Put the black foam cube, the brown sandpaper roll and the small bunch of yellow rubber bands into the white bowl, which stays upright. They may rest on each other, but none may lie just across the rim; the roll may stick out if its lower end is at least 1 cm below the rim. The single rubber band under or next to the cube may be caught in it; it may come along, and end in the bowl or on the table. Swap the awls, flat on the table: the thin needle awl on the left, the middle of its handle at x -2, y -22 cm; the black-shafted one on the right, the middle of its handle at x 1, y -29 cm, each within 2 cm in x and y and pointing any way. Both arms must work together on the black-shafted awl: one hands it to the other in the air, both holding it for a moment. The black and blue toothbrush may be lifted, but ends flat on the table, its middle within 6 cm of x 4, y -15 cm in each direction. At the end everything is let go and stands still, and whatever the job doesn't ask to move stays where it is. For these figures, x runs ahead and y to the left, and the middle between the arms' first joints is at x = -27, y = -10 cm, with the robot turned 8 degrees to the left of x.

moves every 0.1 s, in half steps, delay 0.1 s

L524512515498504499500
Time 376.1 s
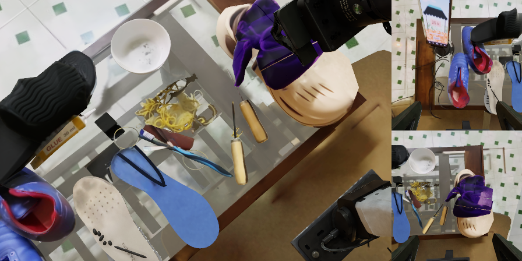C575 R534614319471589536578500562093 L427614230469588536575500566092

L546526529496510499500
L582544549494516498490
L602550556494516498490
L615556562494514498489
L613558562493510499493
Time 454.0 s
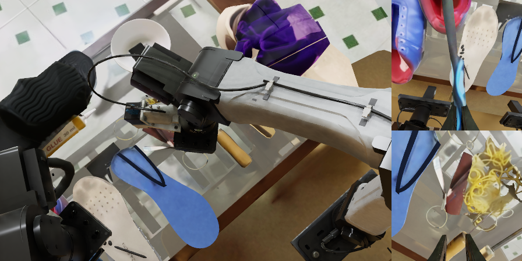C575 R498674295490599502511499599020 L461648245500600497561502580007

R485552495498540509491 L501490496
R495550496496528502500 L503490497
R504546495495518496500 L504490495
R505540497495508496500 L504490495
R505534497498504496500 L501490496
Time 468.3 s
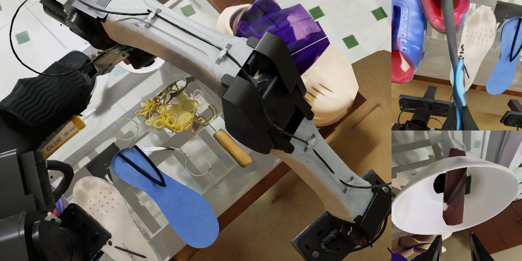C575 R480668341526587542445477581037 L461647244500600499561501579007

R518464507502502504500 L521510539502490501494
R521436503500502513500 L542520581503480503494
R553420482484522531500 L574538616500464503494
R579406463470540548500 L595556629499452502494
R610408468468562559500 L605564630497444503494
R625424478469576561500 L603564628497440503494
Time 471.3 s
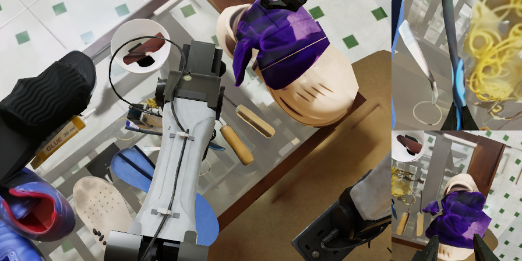C575 R530638343475596515554501584044 L499685294499600500526500597007

R508496497 L496508489
R508496497 L496508489
R508496497 L497504495
R508496497 L498504496
R508496497 L498504496
R508496497 L498504496
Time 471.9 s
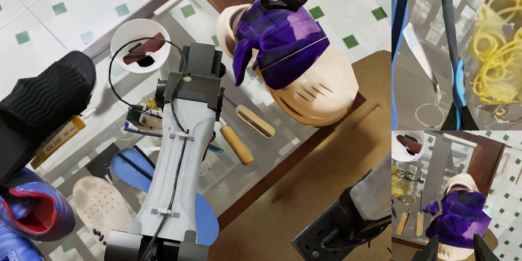C575 R530638343475596515554501584044 L498686294498600499526501597007

R508496497 L498504496
R507496495 L498504496
R504496498 L501504496
L501502496
L500504497
L498504496
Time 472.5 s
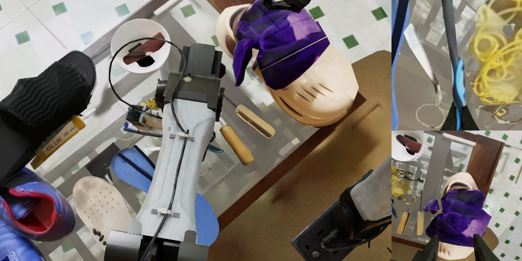C575 R531638342475596515555501584045 L498686294497600499526502597007

L498504496
L500504497
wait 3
L500504497500500500514
L498504499500500500512
L500502500500500500508
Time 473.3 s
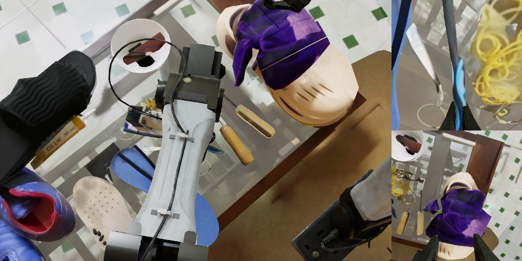C575 R531638342475596515555501584045 L498686293497600499526502597014

L500502503
L502504501
L500504503
L502470501
L504436501
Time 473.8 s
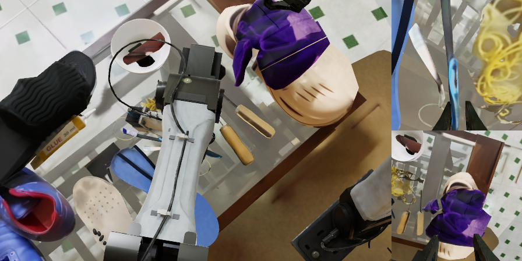C575 R531638342475596515555501584045 L498686293497600498526502597018

L494390495
L484358497513500498500
L456358462515500497500
L428372436515500497500
L405394405510504501500
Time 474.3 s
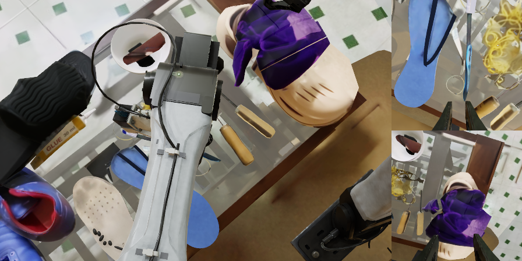C575 R531638342475596515555501584045 L494666285497600497527503596018

L400410393505508504500
L404418391505522510510
L404418394508534515510
L403414395513554525520
L400414396517568533515
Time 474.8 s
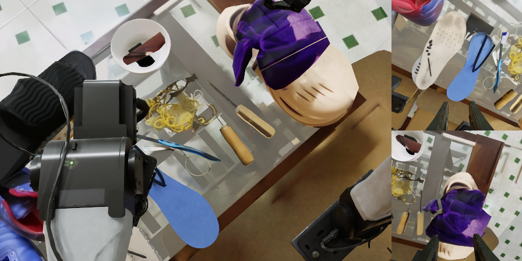C575 R531638342475596515555501584045 L473646262493600504533498594031

L412426409513570534516
L423440424508568533510
L454472458502550523505
L478494486497532513500
L493504505495518506500
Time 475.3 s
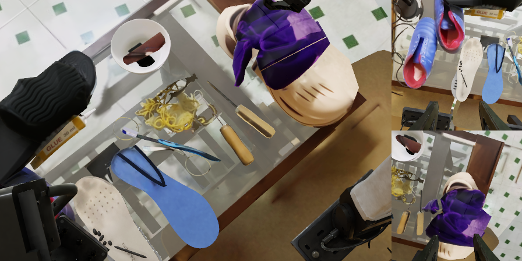C575 R531638342475596515555501584045 L459632244479596520563498577051

L493504508496508502500
L495504509
L495504509
L495504509
L495504509
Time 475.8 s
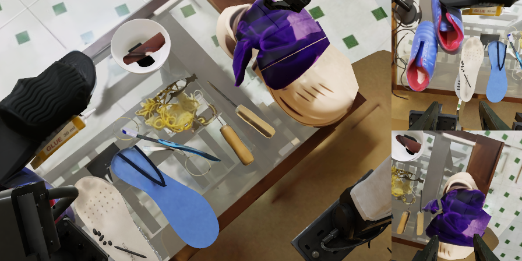C575 R531638342475596515555501584045 L458632244478596520568500574051

L495504509
L495504509
L496502507
L496500507
L498496506
L498496506
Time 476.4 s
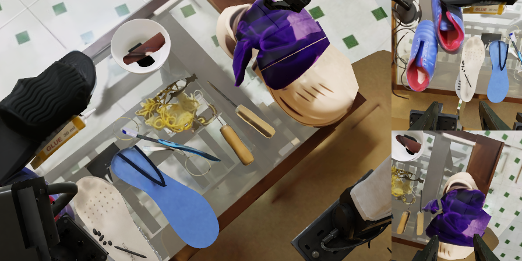C575 R531638342475596515555501584045 L458633244479596518568501574051

L500496506
L500496506
L498496506
L500496506
L500496506
L500496506
L498496506
R495508469500506497500 L500496506
R491518440500510497500 L500496506
R487532389495520496500 L499496504
R481540357495526496500 L499496504
R478546341494534495500 L499496504
R482550342494540492500 L500496506
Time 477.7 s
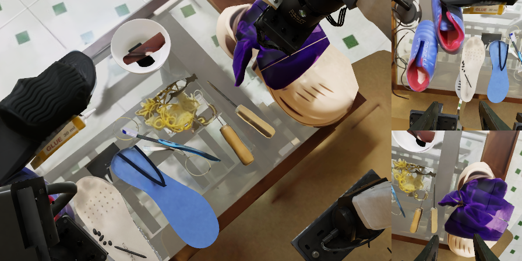C575 R528642324476595517560501580045 L458633244479596518568501574051

R487560349494544492500 L499496504
R490568355494548492500 L499496504
R496594378495548493500 L499496504
R500616402498546493500 L499496504
R510622443498538490500 L499496504
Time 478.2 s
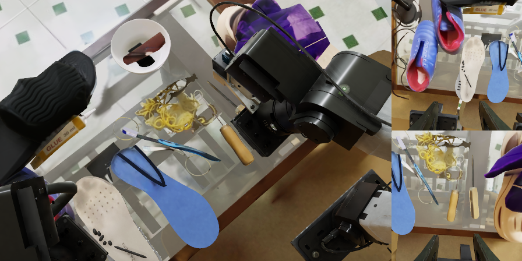C575 R522655292479596518572503569045 L458633245478596518568501574051

R518612473499530489500 L500496503
R518570494502520491500 L500496503
R518540497501510490500 L500496503
R513522500502504491500 L500496503
R511518499502502491500 L500496503
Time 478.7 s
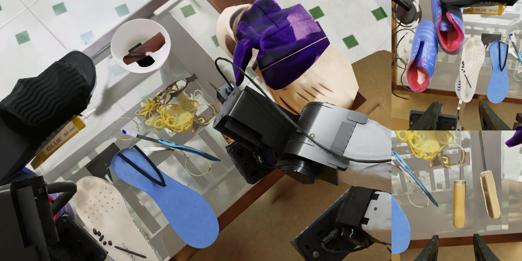C575 R522669287482596520581503558045 L458633245478596518568501574051

R513518498501500490500 L500496503
R513520498501500490500
R513518498501500490500
R513520498501500490500
R513518498501500490500
R513520498501498490500
R513520498501498490500
R513520498501498490500
R513518498501498490500
R518552497500498484500
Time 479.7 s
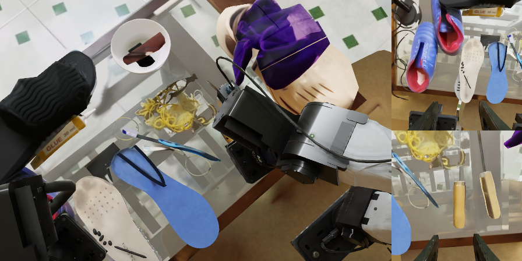C575 R522669287483596520582503557045 L458632245478596519568501574051

R522582495501500480500
R527594499500498479500
R526588507501498480500
R518566510502498486500
R518552507502496489500
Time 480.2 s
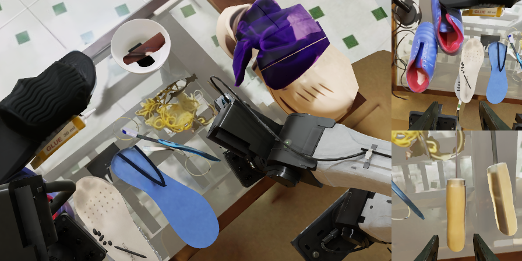C575 R523683287488597520582498557045 L458632245478596519568501574051

R517532504501498490470
R517520502501498490470
R523520498500498487485
R524520500500498487492
R524520500500498487492
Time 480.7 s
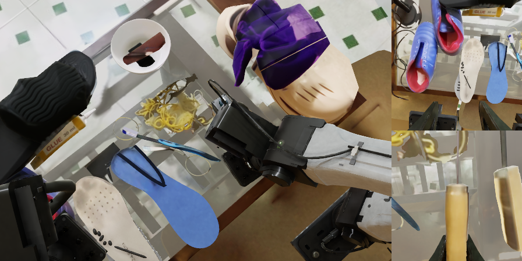C575 R522686288488597520582498558022 L458632245478596519568501574051

R524520500500498487492
R510490498502500494490
R495460496504502501490
R487466484504508498490
R473476477504512501490
R477498483504512501490
R495518488503512500490
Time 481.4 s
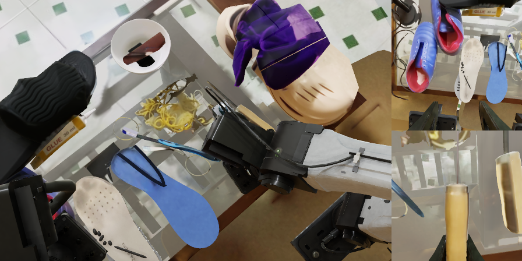C575 R523684284492598520582495557022 L458632245478596519568501574051

R501522496503510500490
R505524497501506498490
R508518497
R510518495
R501506496499502502490
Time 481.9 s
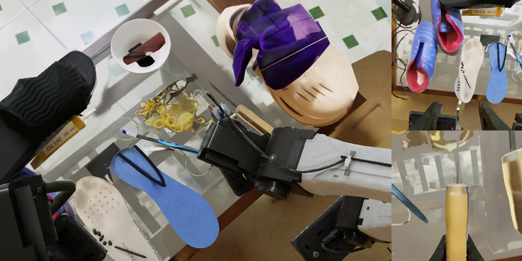C575 R522686284491597522585496553022 L458632245478596519568501574051

R491494498499502507490
R493494496498502506490
R494494495498502506490
R494494495
R494494495
R493494496
R493494496
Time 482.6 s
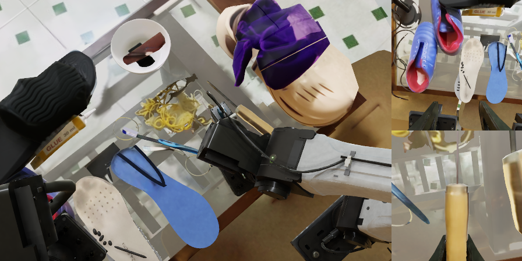C575 R521686284490597522585497553022 L458632245478596519568501574051

R495496496
R495496496
R494496498
R496496499
R497496497
R497496497
R497496497
R497496497
R497496497
R497498497
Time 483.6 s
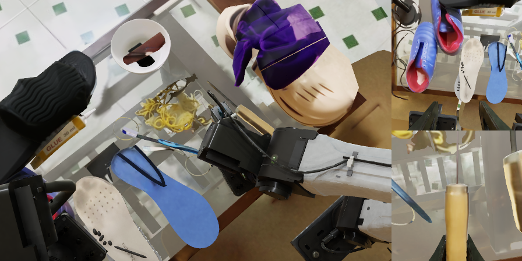C575 R521685284488597522585498552022 L458632245478596519568501574051

hold
hold
hold
R500500500500500500515
R500500500500500500515
R500500500500500500510
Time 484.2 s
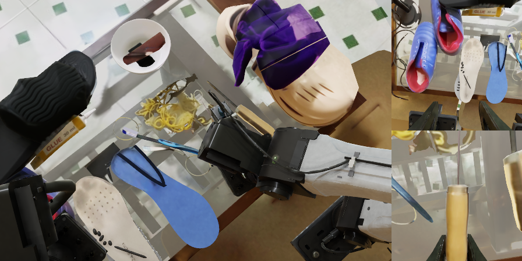C575 R520685284488597521585499552031 L458632245478596519568501574051

hold
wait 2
R502468494
R508436488
R503388487
R487354491504500511500
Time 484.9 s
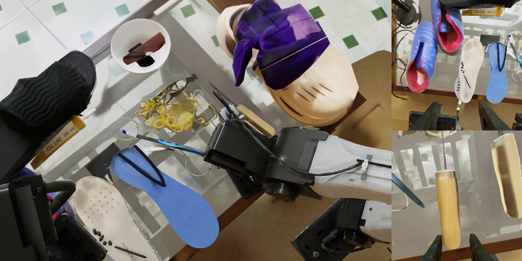C575 R525680282493598519585496552036 L458632245478596519568501574051

R499336504507496514500
R517334514507494514500
R544348541508482512507
R564364563510472513507
R579378573512458510510
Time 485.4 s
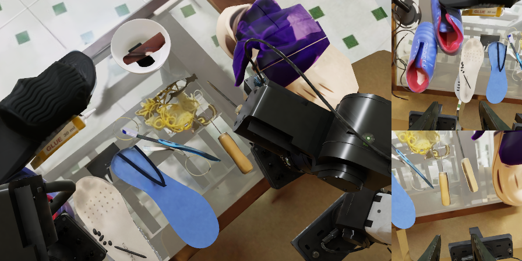C575 R532649284488597521586500550041 L458632245478596519568501574051

R582382570512444508507
R565400559512440508507
R545416549510436506500
R515450529507446504500
R494474516507458504500
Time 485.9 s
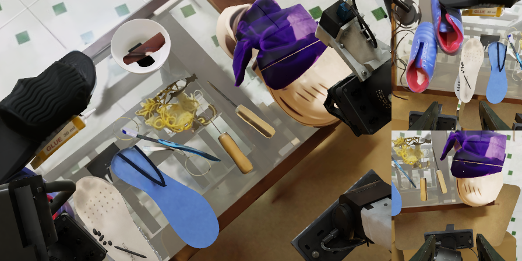C575 R551629298481595524579500562052 L458632245478596519568501574051

R486488504503472503500
R490488502502484504500
R492488503502490504500
R495488503502494504500
R495488503
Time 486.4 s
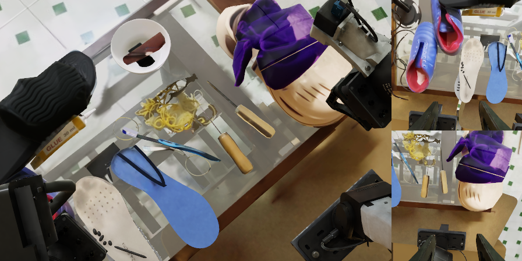C575 R550629299478595522570500572052 L458632245478596519568501574051

R496488505
R496488505
R496488505
R495488503
R495488503
R496492502
R497492503
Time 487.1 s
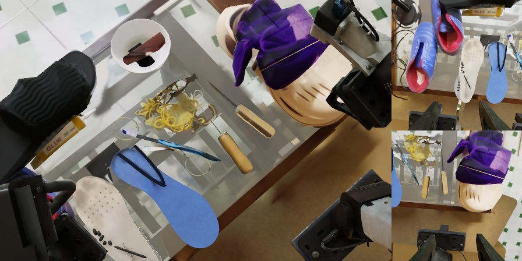C575 R550628299477595523569500572052 L458632245478596519568501574051

R497494503
R497494503
R497494503
R497494503
R496494502
R496494502
R497496500
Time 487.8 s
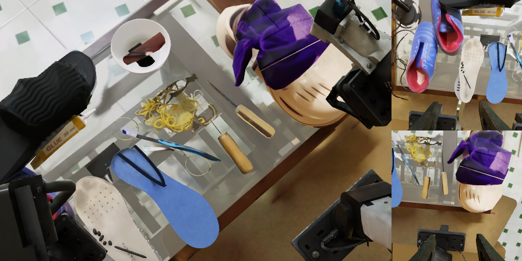C575 R550627299476594523569500572052 L458632245478596519568501574051

hold
hold
hold
hold
hold
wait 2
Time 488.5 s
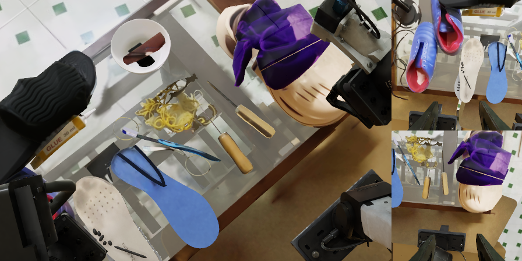C575 R550627299476594523569500572052 L458632245478596519568501574051

hold
hold
hold
hold
hold
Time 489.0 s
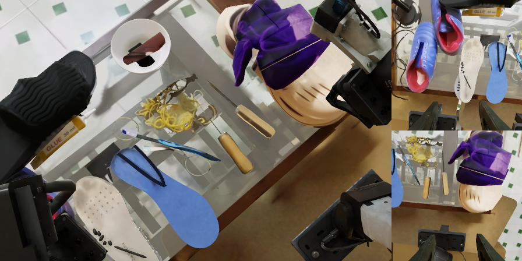C575 R550627299476594523569500572052 L458632245478596519568501574051

hold
hold
hold
hold
hold
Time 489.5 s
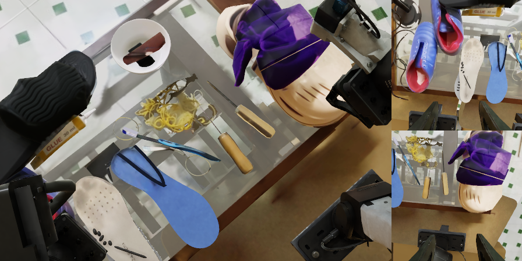C575 R550627299476594523569500572052 L458632245478596519568501574051

done
